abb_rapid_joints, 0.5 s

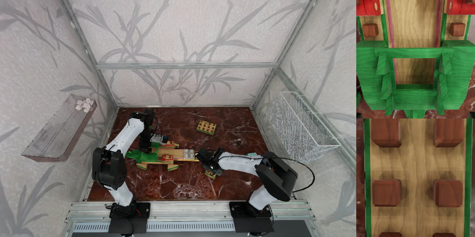R joints 48 93 46 -40 22 77, 222 -155 19, 31 -21 -93, -50 -86 2, 63. L joints -14 98 85 -76 0 78, 302 226 143, 0 0 -100, -100 5 0, 87. Camera -116 56 886, 64 0 -77, -1 -100 -1
T_ROB_R: MoveAbsJ [47.8,93.4,46.4,-39.6,22.0,77.2], vmax, fine, tool0;
T_ROB_R: g_MoveTo 63.3;
T_ROB_L: MoveAbsJ [-14.4,98.5,85.2,-76.5,0.1,78.3], vmax, fine, tool0;
T_ROB_L: g_MoveTo 87.2;

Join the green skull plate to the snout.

T_ROB_R: MoveAbsJ [48.7,91.8,47.7,-43.4,22.5,78.1], vmax, fine, tool0;
T_ROB_R: g_MoveTo 83.8;
T_ROB_L: g_MoveTo 88.0;
